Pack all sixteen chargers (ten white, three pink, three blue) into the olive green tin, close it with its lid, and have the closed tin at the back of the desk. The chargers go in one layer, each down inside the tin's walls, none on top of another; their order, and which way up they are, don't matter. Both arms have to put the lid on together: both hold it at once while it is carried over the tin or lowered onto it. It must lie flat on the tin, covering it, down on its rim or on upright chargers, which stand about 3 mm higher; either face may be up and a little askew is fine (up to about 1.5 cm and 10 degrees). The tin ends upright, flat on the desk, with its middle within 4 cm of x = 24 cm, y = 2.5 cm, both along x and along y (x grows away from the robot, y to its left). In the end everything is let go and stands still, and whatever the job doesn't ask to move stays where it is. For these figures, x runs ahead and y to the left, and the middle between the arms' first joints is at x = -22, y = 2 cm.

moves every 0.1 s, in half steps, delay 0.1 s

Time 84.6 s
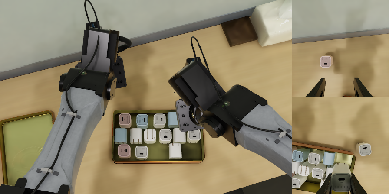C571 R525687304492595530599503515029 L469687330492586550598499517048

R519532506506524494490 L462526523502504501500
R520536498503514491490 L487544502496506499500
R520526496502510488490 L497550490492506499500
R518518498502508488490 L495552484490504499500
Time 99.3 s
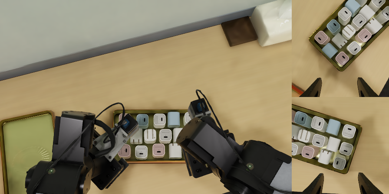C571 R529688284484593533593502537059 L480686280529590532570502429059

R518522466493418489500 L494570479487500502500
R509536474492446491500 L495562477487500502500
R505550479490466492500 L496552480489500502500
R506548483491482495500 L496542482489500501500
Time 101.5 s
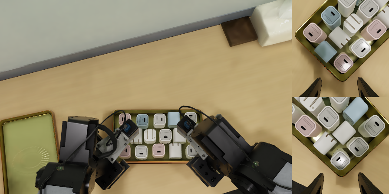C571 R530699280478595522570500572059 L479699280529591529571500429059

R505532498 L502532494
R503522497 L502522494
R484498516503500503500 L511498518504500499500
R467480535506500506500 L517480544510498497500
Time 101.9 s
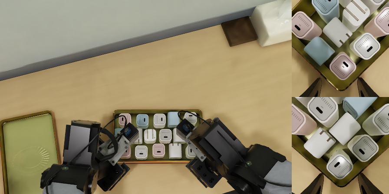C571 R531705280478595521570500572059 L479705279529591529571500429059

R465476547506498506500 L510476552509496499500
R464472555508496507500 L504474556509494499500
R460472579508490507500 L491474571509490499500
R453472600508486507500 L480476584507486498500
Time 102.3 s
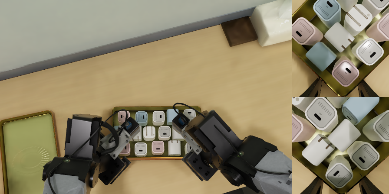C571 R529705285479596520570500572059 L480705284529591529571500429059

R448472615508482507500 L472478594507482498500
R446472619511478506500 L468478593504482499500
R448474615509476505500 L471480590504482499500
R450478610507476504500 L469480591504480499500
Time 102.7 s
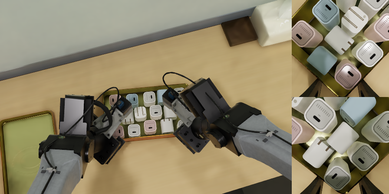C571 R523705301478596519566501575059 L475705295527591531575500434059

R450476610507476504500 L469480591504480499500
R450478608507478504500 L469480591504480499500
R450478610507478504500 L469480591504480499500
R448478609507478504500 L467480590504478499500
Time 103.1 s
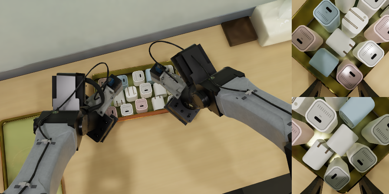C571 R518705317476596517558500581059 L470705308525591533580500440059

R454478590507482504500 L474480576504480499500
R461480569506484506500 L479482561504484499500
R492472523502488505500 L480474514502488501500
R518464489501492503500 L478466478500492500500
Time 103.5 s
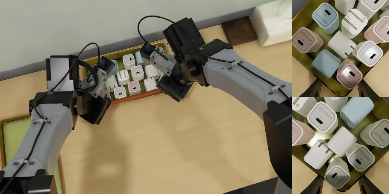C571 R513704330475595516552499585059 L466705317522591535584500446060

R516420491505496504500 L481418483506494500500
R504372506512496508500 L485368501515496501500
R487372519517504512468 L487386500516482501468
R476390528520510515468 L487420489515468501468
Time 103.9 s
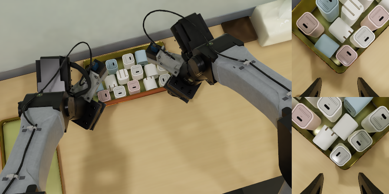C571 R517697327475596513550501586051 L464698312521592533586498449051

R479430506512522515485 L475456451504436499486
R482454490506534515500 L465476423499410497500
R480454491507542515500 L456476413499392497500
R476450490508546513500 L451472414500382500500
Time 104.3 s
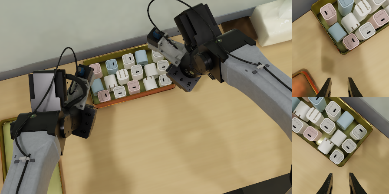C571 R515688329471593522559499581029 L460692302510592538597499475028

R477450494510548514500 L453478416501378498500
R481450500513550513500 L451484414501376498500
R485454499513552511500 L450488413503374499500
R487454502513554511500 L450488413506374500500
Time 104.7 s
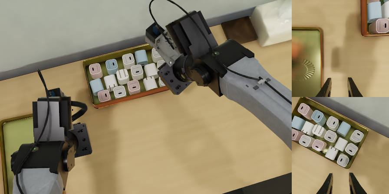C571 R510682328469590532574501568029 L454691287490594533595499530028

R487456502514554509500 L450488413510374501500
R488456504516556510500 L451488414509376503500
R482438511521556513500 L453490414511376504500
R476418519526556517500 L453490416511376504500
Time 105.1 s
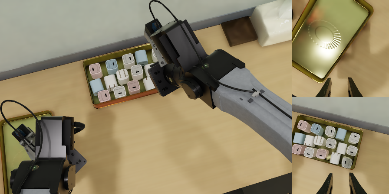C571 R507679327475587542587501550029 L448692271474595518562502578028

R482432521523548512500 L451492414513376505500
R487448521518540508500 L450492413513376506500
R500488513511530504500 L459492429513396506500
R507520504507520498500 L467492448512418508500
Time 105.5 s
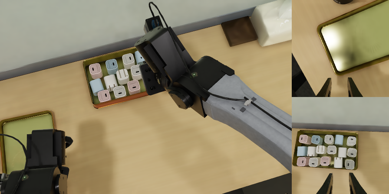C571 R504675328481583552595502531029 L441693255469595498502503600028

R506528502503514497500 L479506474509448510500
R508532496500508494500 L486522487504470508500
R503514499501506496500 L490522492502484507500
R500504500503506497500 L489516494499490508500
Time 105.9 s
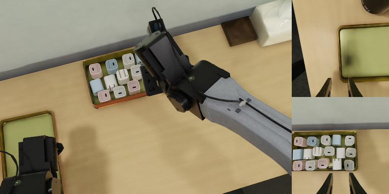C571 R505679328483583553596502528029 L440695252469595494483500599028

R500502500503506497500 L491506495499492508500
R500502500503506497500 L491500497500494506500
R500502500503504497500 L491496497500494506500
R500502500503504497500 L491496497500496506500
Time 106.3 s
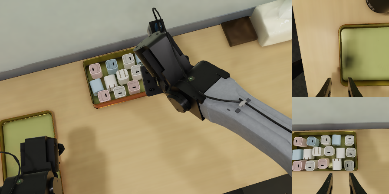C571 R505679328483583553596502527029 L440697252469595493481501598028

L491496497500496506500
L492496497500496506500
L492496497500496506500
L494496498500496506500
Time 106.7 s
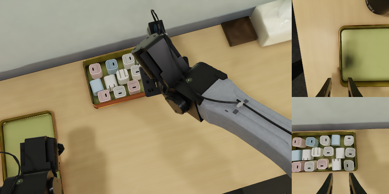C571 R505679328485582555597500526029 L439697252468595493480500598028

L496498499
hold
hold
hold
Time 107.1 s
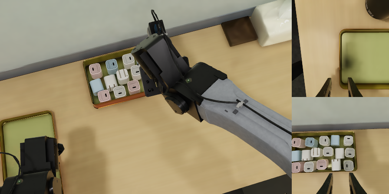C571 R505679328485582555597500526029 L438697252466594493478499598028

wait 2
L500522500
L499546502
L499558497
L500554494
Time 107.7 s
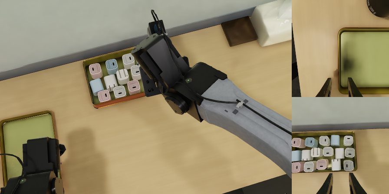C571 R505679328485582555597500526029 L438701252466594493478499598028

L502538494
L501526496
L500514500
L501508503
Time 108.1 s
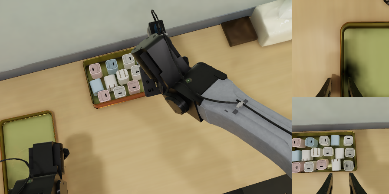C571 R505679328485582555597500526029 L438708251466594492478500598028

L501504503
hold
hold
hold
